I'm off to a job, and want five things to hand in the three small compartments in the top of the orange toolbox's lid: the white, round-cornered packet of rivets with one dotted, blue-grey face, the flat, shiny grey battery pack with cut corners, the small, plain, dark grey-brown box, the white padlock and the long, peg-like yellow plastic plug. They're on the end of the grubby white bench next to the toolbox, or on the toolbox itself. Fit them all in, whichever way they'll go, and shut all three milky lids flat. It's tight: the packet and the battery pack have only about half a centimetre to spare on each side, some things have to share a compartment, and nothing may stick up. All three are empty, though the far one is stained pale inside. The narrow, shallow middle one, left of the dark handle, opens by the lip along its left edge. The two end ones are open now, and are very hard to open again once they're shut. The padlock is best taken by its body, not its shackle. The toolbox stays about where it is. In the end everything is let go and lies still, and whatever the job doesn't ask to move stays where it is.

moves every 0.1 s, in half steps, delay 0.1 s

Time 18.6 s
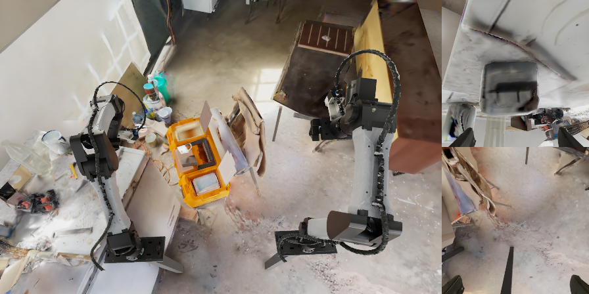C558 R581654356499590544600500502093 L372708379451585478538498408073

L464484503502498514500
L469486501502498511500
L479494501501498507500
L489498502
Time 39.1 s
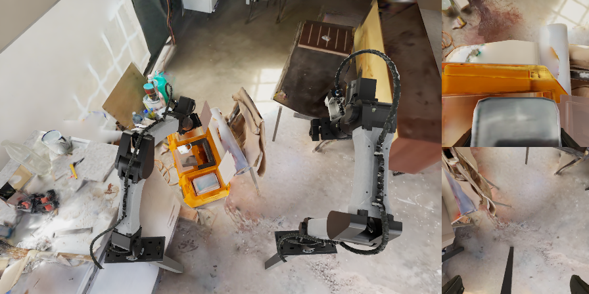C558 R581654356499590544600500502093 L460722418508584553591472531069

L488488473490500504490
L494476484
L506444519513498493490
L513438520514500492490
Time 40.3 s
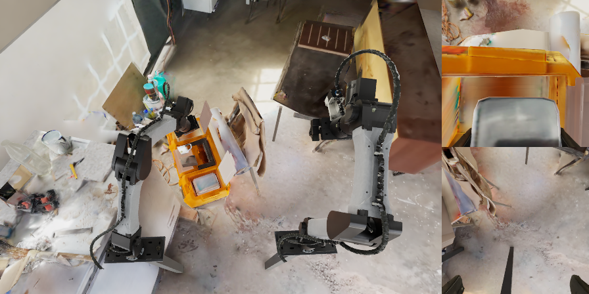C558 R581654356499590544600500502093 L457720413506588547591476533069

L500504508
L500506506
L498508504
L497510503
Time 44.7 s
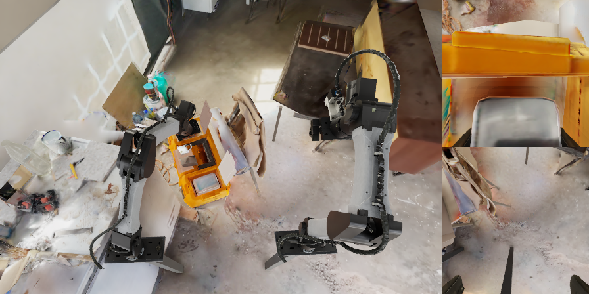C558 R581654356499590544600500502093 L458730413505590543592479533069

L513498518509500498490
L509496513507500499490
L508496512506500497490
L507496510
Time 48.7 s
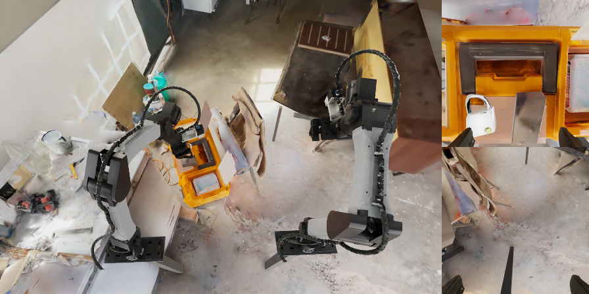C558 R581654356499590544600500502093 L462707374537592511527500404075

L500508470500524494500
L501498480500514494500
L502494485499508493500
L502494485499506493500
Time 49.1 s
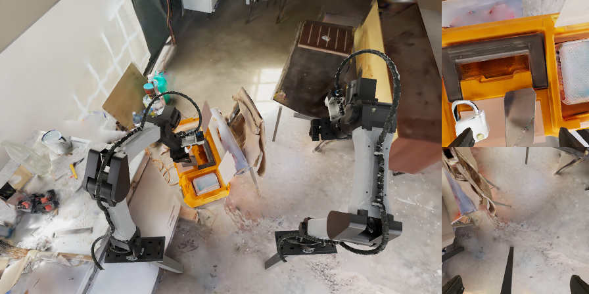C558 R581654356499590544600500502093 L462709372538592508518501402075

L501494486497504494500
L501496486497502494500
L499498490
L499502490
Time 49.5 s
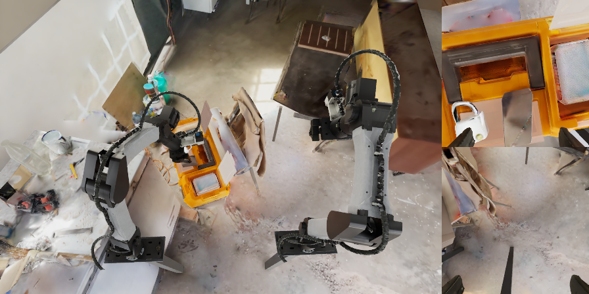C558 R581654356499590544600500502093 L462708370541591507517500401075

L499502496
hold
hold
hold
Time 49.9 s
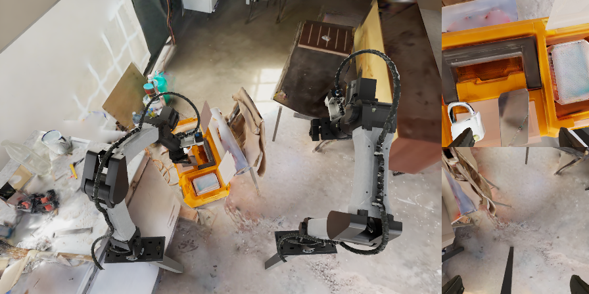C558 R581654356499590544600500502093 L462708370541591507517500401075

L501520504501498501489
L502540511504498499489
L502558511504498499494
L504568513
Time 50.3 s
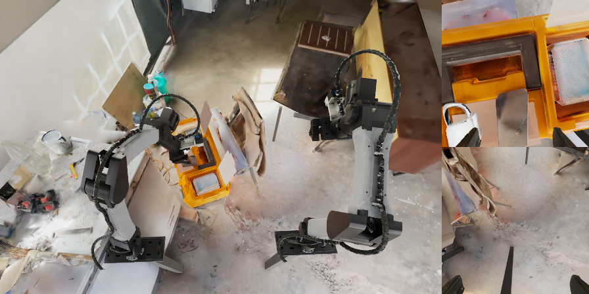C558 R581654356499590544600500502093 L462712369541591507517500401064

L504564513501498501500
L502564509497498503500
L502548509
L501534507
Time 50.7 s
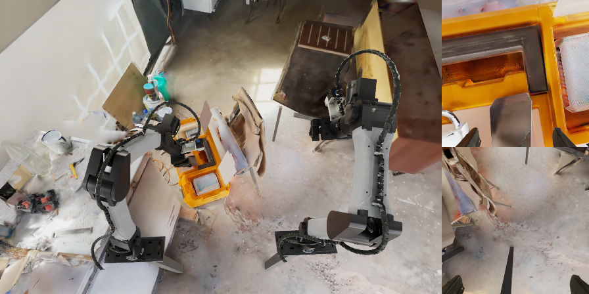C558 R581654356499590544600500502093 L462718370541591507517500401064

L501524507
L501522504
L500524503
L499520501
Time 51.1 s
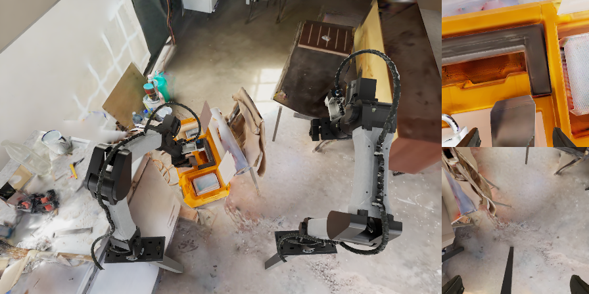C558 R581654356499590544600500502093 L462719370541591508517501401064

L500514500
L500506500
hold
hold
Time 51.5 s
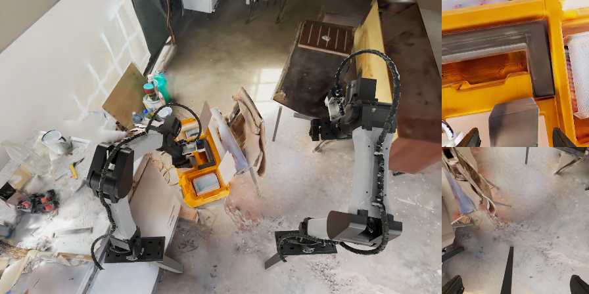C558 R581654356499590544600500502093 L462721370541591507517500402064

hold
L497502500500500500460
L497502500500500500460
L499502499500500500460
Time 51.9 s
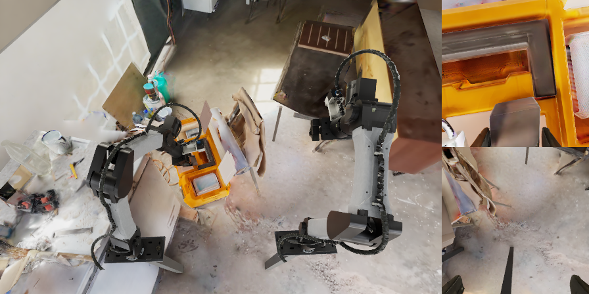C558 R581654356499590544600500502093 L462721371541591507518500402042

L500502497500500500463
L500502497500500500463
L500502497500500500463
L501470504509500498490
L502438509517500495490
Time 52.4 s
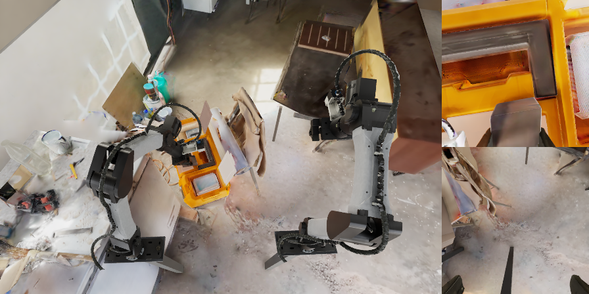C558 R581654356499590544600500502093 L462721371541591507518500402038

L501410513521496494490
L502384520524494494490
L494394535514470501490
L487416548501448510490
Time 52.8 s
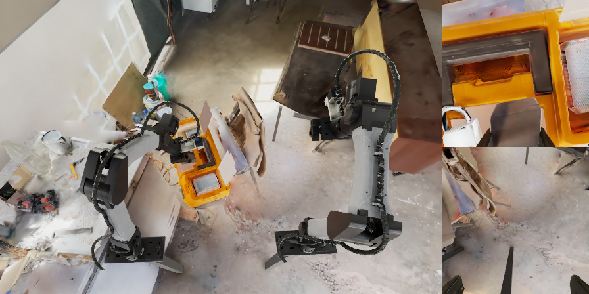C558 R581654356499590544600500502093 L461712372541590515522507403038

L476440571495418515490
L468456586491398517490
L462482595491386517490
L458496599494378514490
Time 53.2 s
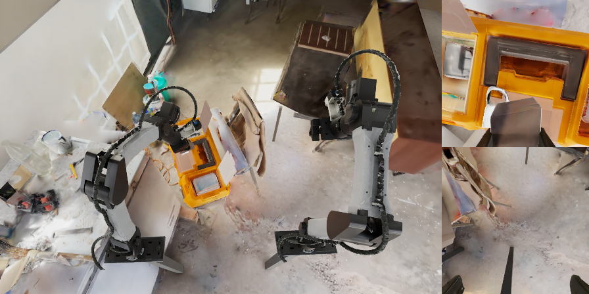C558 R581654356499590544600500502093 L458705384525593527559507420038

L453500600502376511490
L453498603509374510490
L454500604520376506490
L454502604527376505490
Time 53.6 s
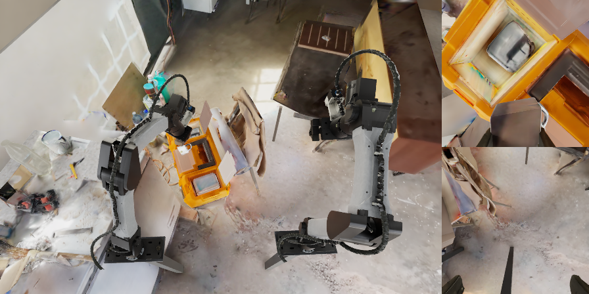C558 R581654356499590544600500502093 L454709397504594533590510459038

L458508593532384503490
L462508589538392503490
L473510565534416501490
L482506552531438501490
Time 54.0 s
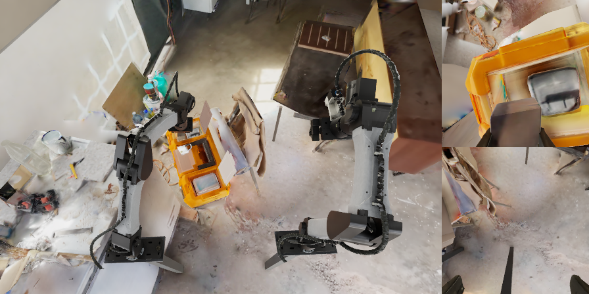C558 R581654356499590544600500502093 L449716409483591538598514512038

L489492535523462501490
L493476531520478501490
L497466530518488502490
L499464525515492502490
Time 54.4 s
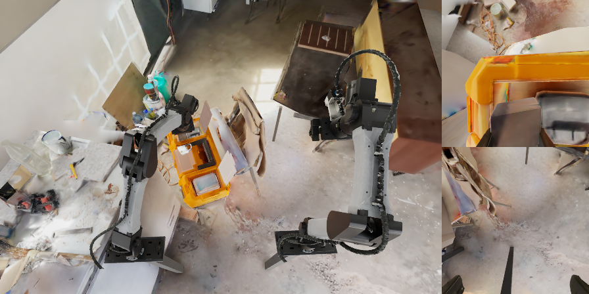C558 R581654356499590544600500502093 L447720411475589539594513531038

L499466525514496503490
L499468523514496503490
L501474518511498503490
L500484508506498503490
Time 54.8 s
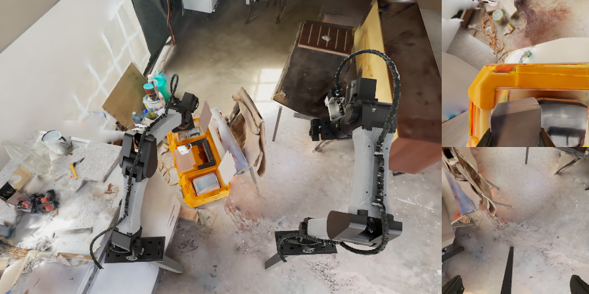C558 R581654356499590544600500502093 L447718414474587542593512533038

L500488506
L500494503
L497502497
L497506494
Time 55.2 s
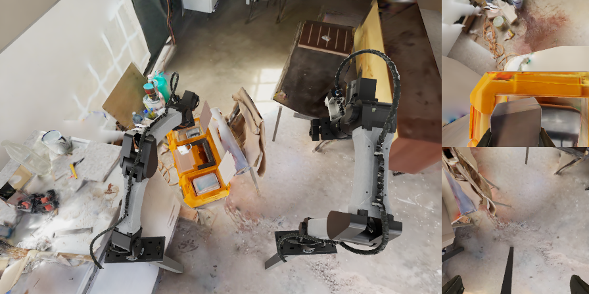C558 R581654356499590544600500502093 L447715415473585545593512535038

L497506494
L497506494
L499506496
L500504497
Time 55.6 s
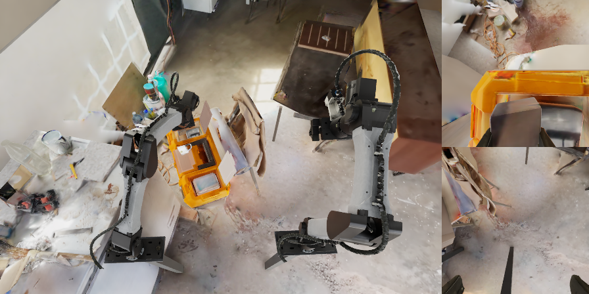C558 R581654356499590544600500502093 L447715415472585544593512534038

L500506497
L500504497
L501504499
L500504500
L500510497
L500516494
L500520492497500500490
L502522490496500501490
L504514496
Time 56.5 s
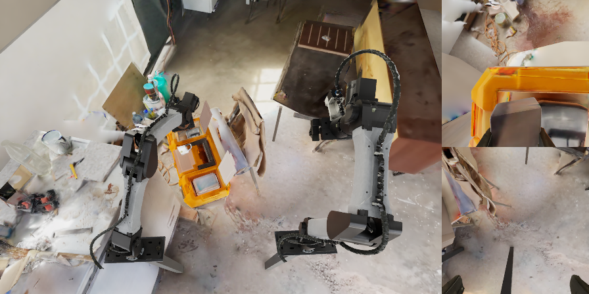C558 R581654356499590544600500502093 L447717414472586543593514534038

L506512497
L503510497
L501506499
L501504499
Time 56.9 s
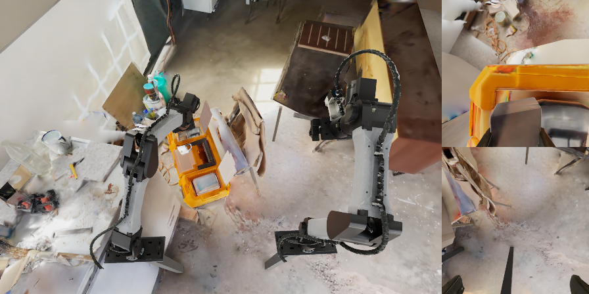C558 R581654356499590544600500502093 L447718413472586542593514534038

L501504499
L501504499
hold
hold
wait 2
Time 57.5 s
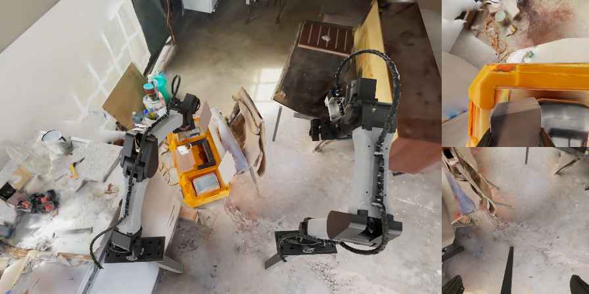C558 R581654356499590544600500502093 L447719413472586542593514534038

L499514499497500500490
L499528496494500500490
L499526496
L497530494493500501490
L497526494493500501490
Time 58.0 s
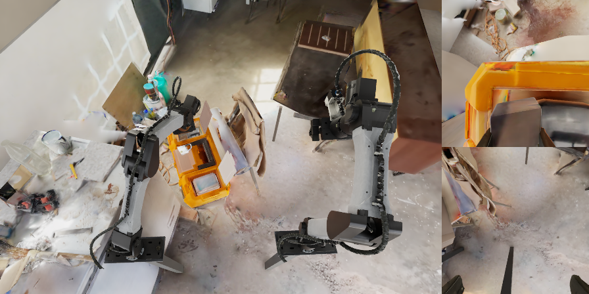C558 R581654356499590544600500502093 L447722413471587540593515534038

L499524496
L499516496
L500514497
L499514499497500500490
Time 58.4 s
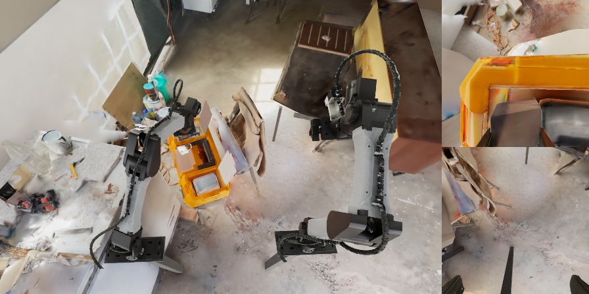C558 R581654356499590544600500502093 L447725412470587538593517534038

L499518499
L499520499496500501490
L499516499
L499510499
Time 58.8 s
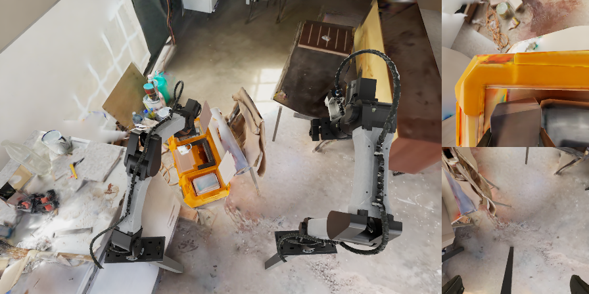C558 R581654356499590544600500502093 L447728412470588537593518533038

hold
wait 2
L501502501
L506502503500502500490
L510504505501502499490
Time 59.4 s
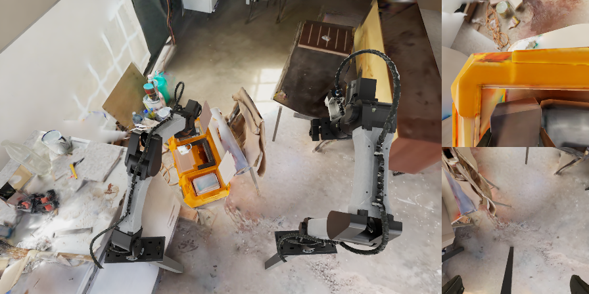C558 R581654356499590544600500502093 L447729412470588537593518533038

L512502508
L511500506
L511498506
L511494506
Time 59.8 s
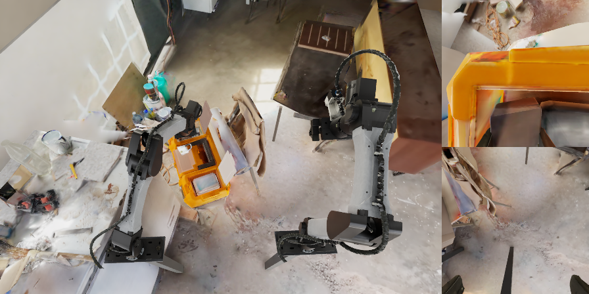C558 R581654356499590544600500502093 L447730412470588537593518533038

L511494506
L511494506
L511494506
L511494506
L510494505
L507494502
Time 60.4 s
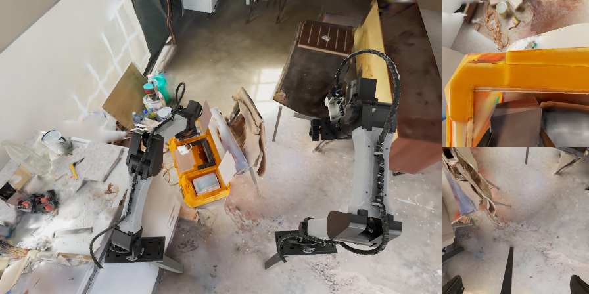C558 R581654356499590544600500502093 L448730412470588537593518533038

L504496502
L504496502
L504496502
L504496502
L504496502
L504496502
L504496502
L504496502
L504498502
L504498502
L503498503
L501498501
hold
L501496501501502499514
L501498501501502499507
L501498501501502499506
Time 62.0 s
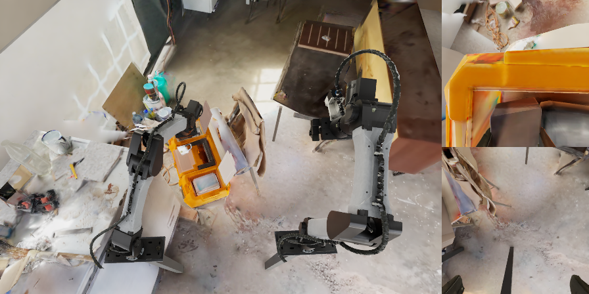C558 R581654356499590544600500502093 L449730413472588538593516532047

L493496498
L483498496
L482498495
L485498495
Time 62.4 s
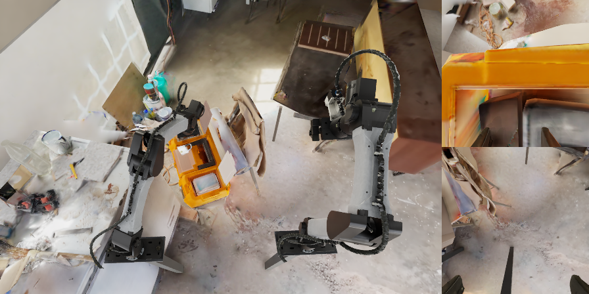C558 R581654356499590544600500502093 L451730413474588539594515531045

L487470498504498502500
L490444504508498500500
L493416507511500498500
L497398511514502498500
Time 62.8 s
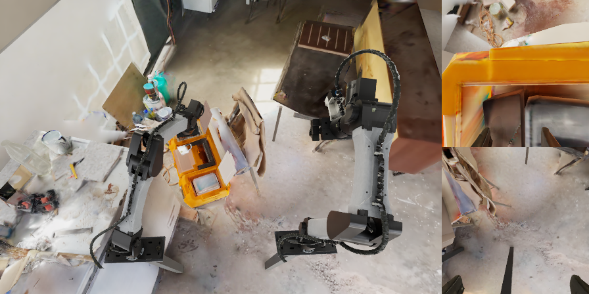C558 R581654356499590544600500502093 L451726413474588541594514531045

L500410497500522500500
L502428485484542504500
L506444468470568503500
L508452452463586501500
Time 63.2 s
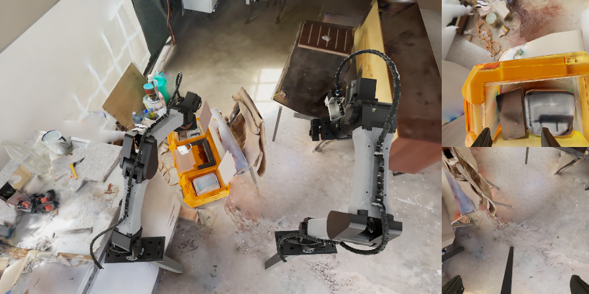C558 R581654356499590544600500502093 L451715412478588543597514519045

L510456440463598498500
L513460431466606496500
L516472423472610493500
L519486417475614490500
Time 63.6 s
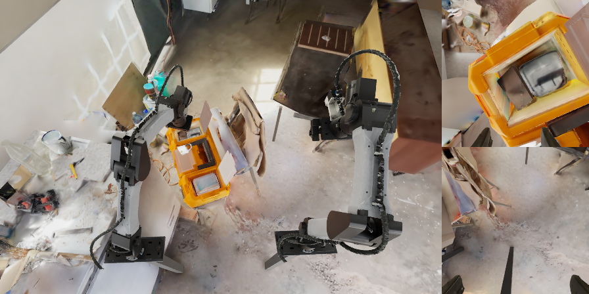C558 R581654356499590544600500502093 L451707405495594534595515474045

L519498417481614485500
L519498423488614481500
L517504433494604479500
L518504443500596476500
